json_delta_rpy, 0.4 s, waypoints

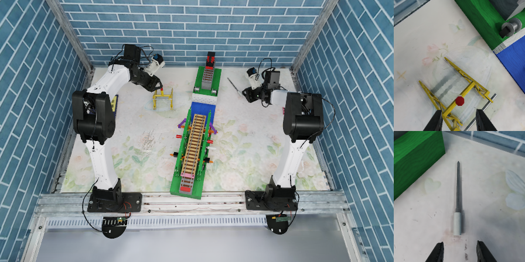R 526 -267 63, 67 34 -66, 45 -90 -1, 36. L 499 166 143, 40 -46 -79, -70 -71 7, 37. Camera -171 13 890, 49 -3 -87, -1 -100 2

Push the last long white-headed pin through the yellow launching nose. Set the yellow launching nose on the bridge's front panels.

{"right": {"position": {"x": 9.7, "y": 8.6, "z": -4.4}, "rotation": {"roll": 0.4, "pitch": -0.4, "yaw": -1.0}}, "left": {"position": {"x": -0.8, "y": 0.6, "z": 2.0}, "rotation": {"roll": 0.1, "pitch": 0.0, "yaw": 0.4}, "grip": 0.39}}
